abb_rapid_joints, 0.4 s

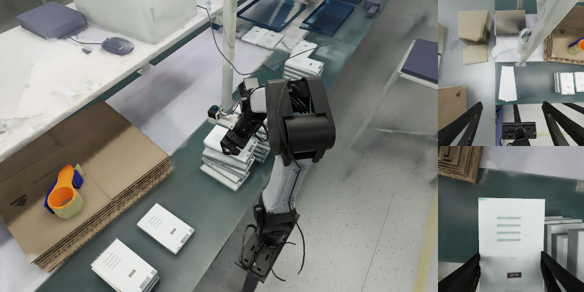R joints -47 91 48 -31 -16 -51, 245 -510 142, 38 -1 -93, 9 -99 4, 85. L joints 13 76 98 -83 7 12, 275 357 422, 50 -2 -87, -2 -100 1, 94. Camera -44 -4 834, 35 -53 -77, -82 -57 1
T_ROB_R: MoveAbsJ [-47.2,90.6,48.0,-31.4,-15.6,-51.1], vmax, fine, tool0;
T_ROB_R: g_MoveTo 84.6;
T_ROB_L: MoveAbsJ [13.2,76.0,98.3,-83.4,7.4,12.0], vmax, fine, tool0;
T_ROB_L: g_MoveTo 94.5;

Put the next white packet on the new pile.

T_ROB_R: MoveAbsJ [-46.7,90.4,47.5,-30.6,-15.4,-50.7], vmax, fine, tool0;
T_ROB_R: g_MoveTo 78.3;
T_ROB_L: g_MoveTo 94.6;
